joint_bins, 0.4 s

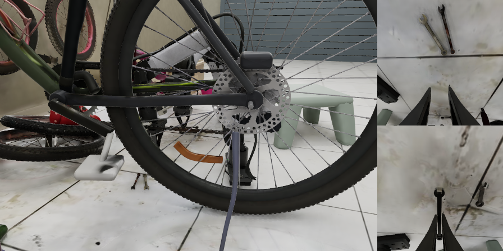R joints 62 124 103 -71 2 70, 194 52 73, 1 -4 -100, -13 -99 4, 7. L joints 1 98 69 -66 1 -69, 280 311 87, -8 -1 -100, 94 -34 -7, 30. Camera 118 1237 470, 4 -95 -32, -100 -5 0

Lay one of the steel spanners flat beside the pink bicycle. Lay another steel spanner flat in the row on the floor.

134 154 143 137 129 121 0 150 133 130 133 127 117 82
